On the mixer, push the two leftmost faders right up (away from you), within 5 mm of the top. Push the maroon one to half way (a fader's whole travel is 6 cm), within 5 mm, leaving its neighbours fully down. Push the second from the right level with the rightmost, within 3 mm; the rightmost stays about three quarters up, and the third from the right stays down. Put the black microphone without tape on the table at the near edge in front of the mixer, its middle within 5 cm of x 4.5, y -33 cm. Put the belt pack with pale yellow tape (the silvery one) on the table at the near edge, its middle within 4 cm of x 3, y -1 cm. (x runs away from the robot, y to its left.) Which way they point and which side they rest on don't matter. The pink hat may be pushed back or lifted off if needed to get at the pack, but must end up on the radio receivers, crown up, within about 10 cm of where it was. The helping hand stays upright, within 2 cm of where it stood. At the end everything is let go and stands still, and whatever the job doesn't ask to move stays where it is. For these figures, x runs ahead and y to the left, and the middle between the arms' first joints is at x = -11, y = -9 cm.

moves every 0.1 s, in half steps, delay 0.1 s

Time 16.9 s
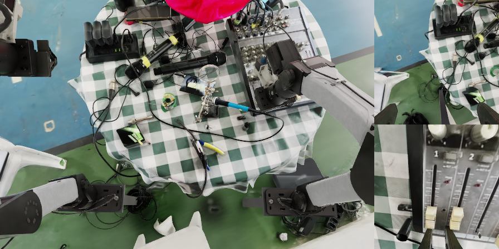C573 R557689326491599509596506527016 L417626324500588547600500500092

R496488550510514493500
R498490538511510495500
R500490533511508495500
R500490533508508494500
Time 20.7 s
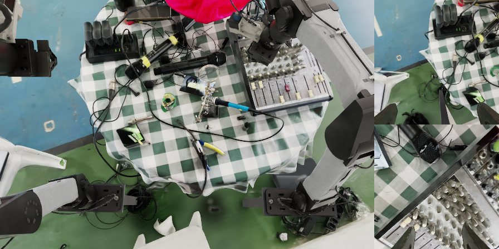C573 R546665359487596527542481589055 L417626324500588547600500500092

R446518516500442496500
R432526511498440496500
R430528510498440496500
R431530507500442496500
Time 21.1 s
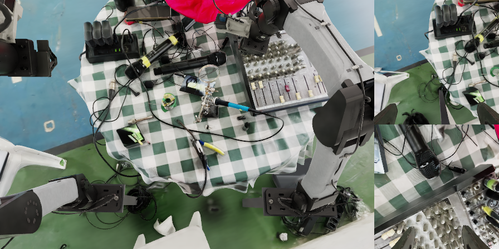C573 R538667364484595527519476595055 L417626324500588547600500500092

R431530507500442496500
R430534505499446494500
R429538503499450494500
R434548495498464490500
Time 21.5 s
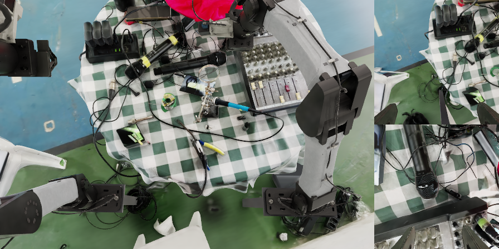C573 R527671368482595527494472596055 L417626324500588547600500500092

R442550489497478488500
R454546490497488488500
R473532494497494493500
R483528497497498493500
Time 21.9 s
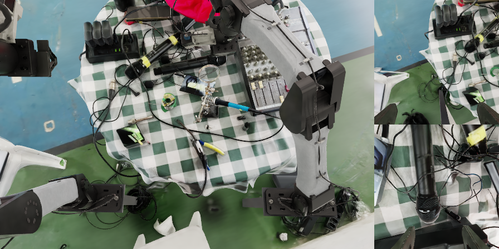C573 R517677367484595525483472595055 L417626324500588547600500500092

R488526497498500495500
R483530492498500495500
R482530490496498495500
R486530489495500494500
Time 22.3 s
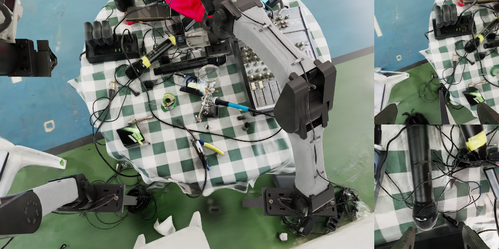C573 R514679368486595528482470594055 L417626324500588547600500500092

R489530490493500494500
R490528492494500496500
R489526490494500496500
R493522490494500496500
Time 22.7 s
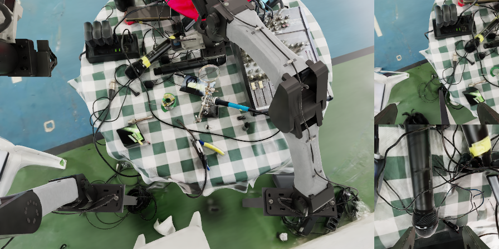C573 R512682368488595528482470594055 L417626324500588547600500500092

R498518490494500496500
R501516488495500498500
R503516488493500499500
R503516488493500499500
